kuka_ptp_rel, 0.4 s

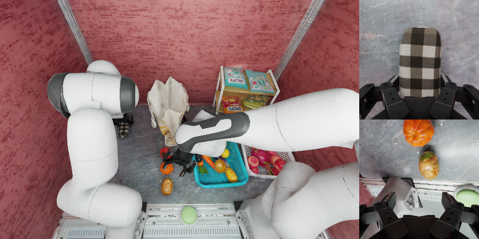R joints 57 -12 0 -156 59 139 -25, 155 88 169, -37 45 -81, -26 -89 -37, 76. L joints -13 27 24 -126 -12 146 146, 517 425 29, -10 6 -99, -13 99 7, 59. Camera -115 71 870, 64 -2 -77, -1 -100 1

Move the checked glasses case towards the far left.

R: GRIP(75.9)
L: PTP_REL {A1 0.51, A2 1.11, A3 -0.65, A4 0.37, A5 -0.45, A6 0.76, A7 0.19}
L: GRIP(19.5)
